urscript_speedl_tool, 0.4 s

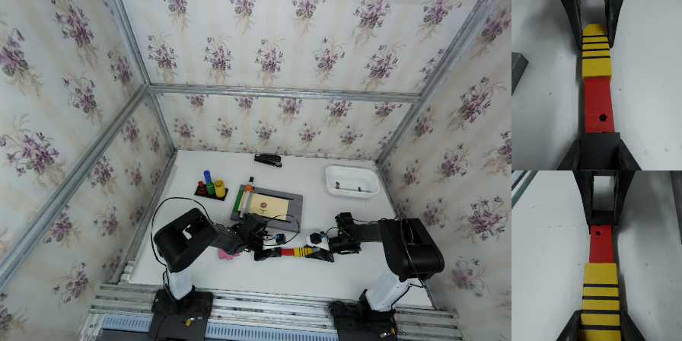R 219 874 323, -83 56 -2, -2 2 100, 30. L 94 873 323, 77 64 -3, -4 0 -100, 30. Camera 889, 1 76 65, 100 -1 0

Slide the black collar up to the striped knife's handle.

speedl(in_tool([0.000, 0.000, 0.000, 0.00, 0.00, 0.00]), a=5) # right
rq_move(191) # right
speedl(in_tool([0.036, 0.000, 0.044, -0.01, 0.00, 0.00]), a=5) # left
rq_move(182) # left
